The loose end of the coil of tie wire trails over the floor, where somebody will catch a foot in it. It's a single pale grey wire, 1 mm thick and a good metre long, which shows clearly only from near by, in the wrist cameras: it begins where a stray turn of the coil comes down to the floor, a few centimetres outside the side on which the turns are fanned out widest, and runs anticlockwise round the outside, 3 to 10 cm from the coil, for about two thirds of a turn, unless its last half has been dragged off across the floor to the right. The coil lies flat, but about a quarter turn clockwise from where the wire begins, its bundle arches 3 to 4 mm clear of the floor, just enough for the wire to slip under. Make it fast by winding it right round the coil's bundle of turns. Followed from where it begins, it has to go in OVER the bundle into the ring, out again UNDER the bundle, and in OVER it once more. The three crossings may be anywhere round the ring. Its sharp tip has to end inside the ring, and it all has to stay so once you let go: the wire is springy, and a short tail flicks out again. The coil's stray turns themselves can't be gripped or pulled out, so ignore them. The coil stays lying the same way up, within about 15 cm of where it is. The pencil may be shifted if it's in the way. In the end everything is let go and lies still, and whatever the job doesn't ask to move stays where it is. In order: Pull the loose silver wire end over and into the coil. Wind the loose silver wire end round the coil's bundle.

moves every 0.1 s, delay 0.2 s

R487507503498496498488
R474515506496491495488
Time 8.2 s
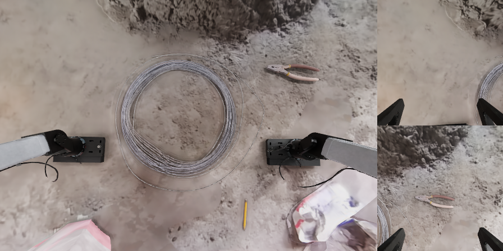C585 R605563311502588547600499498094 L385561312502588548600501494094

R464521508494487494494
R476515507496492495500
R479515509497494495488
R476517511497493494488
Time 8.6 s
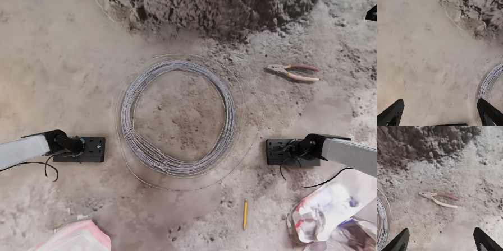C585 R594568312499591541599495512083 L385561312502588548600501494094

R467521512496490493493
R475516510497493495500
R477516510497493495488
R475516510497492495488
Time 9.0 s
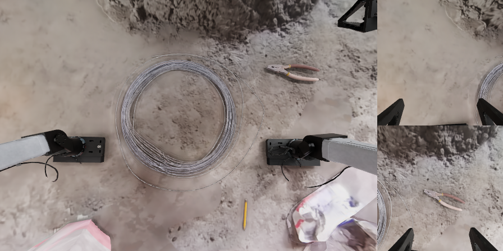C585 R585574314500593537596490525072 L385561312502588548600501494094

R467521511495489495493
R474517509496492496500
R475517509496492496488
R473516509497491496488
